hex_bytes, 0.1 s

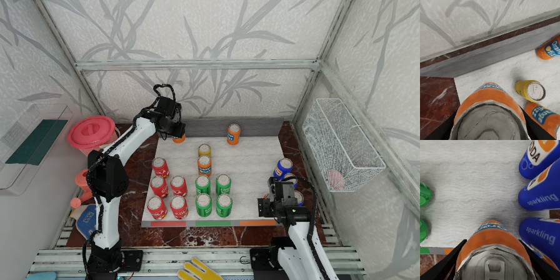R 241 798 318, -1 87 49, 100 0 3, 80. L -164 692 642, 18 83 53, 95 0 -32, 65. Camera 877, -1 77 64, 100 1 0

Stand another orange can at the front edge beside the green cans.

8388017A27FF8108022487A987C81C7C87AA845799
